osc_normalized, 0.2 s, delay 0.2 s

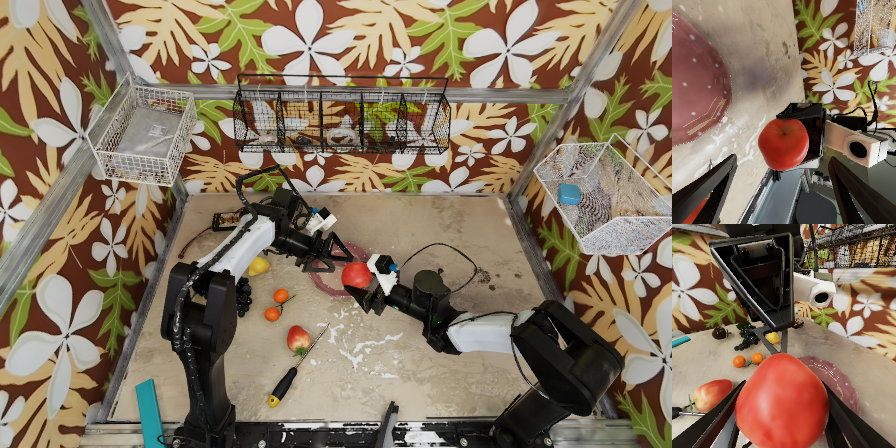R 321 8 165, 54 83 -15, 84 -55 0, 72. L 345 51 192, -17 -87 -46, -25 -42 87, 95. Camera -96 72 885, 63 -2 -78, -1 -100 1

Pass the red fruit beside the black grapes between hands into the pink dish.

[0.083, 0.027, -0.045, -0.158, 0.081, -0.025, -0.38, -0.097, 0.081, -0.053, 0.211, 0.019, 0.087, -1.00]
